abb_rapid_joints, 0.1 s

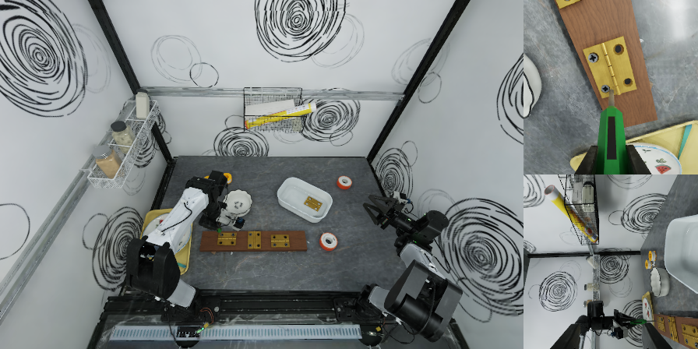R joints -40 70 29 43 -83 92, 298 -327 251, 71 71 0, -1 2 -100, 49. L joints -16 88 77 -77 0 91, 257 228 148, 2 -1 -100, -95 30 -3, 21. Camera -122 74 900, 64 -2 -77, 0 -100 2
T_ROB_R: MoveAbsJ [-39.8,69.9,29.2,42.8,-83.4,91.9], vmax, fine, tool0;
T_ROB_R: g_MoveTo 48.6;
T_ROB_L: MoveAbsJ [-16.5,88.5,76.6,-77.0,0.2,91.3], vmax, fine, tool0;
T_ROB_L: g_MoveTo 21.0;

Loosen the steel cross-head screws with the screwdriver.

T_ROB_R: g_MoveTo 49.2;
T_ROB_L: MoveAbsJ [-16.2,88.6,76.4,-75.3,-0.3,92.1], vmax, fine, tool0;
T_ROB_L: g_MoveTo 0.0;
